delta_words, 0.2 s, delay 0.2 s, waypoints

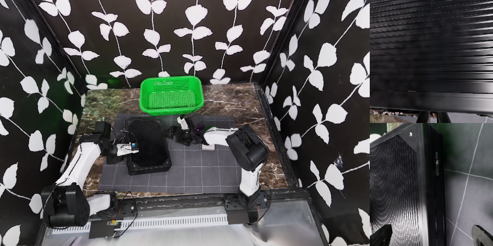R -71 905 483, -79 59 16, 61 79 8, 92. L -297 879 374, 23 96 18, 20 14 -97, 9. Camera 979, 0 84 54, 100 0 0

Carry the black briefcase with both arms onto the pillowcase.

R left 13 down 2 away 6 tipaway 2 cw 2 open 1 L right 5 up 7 away 5 tipaway 2 cw 3 tipright 2 close 9
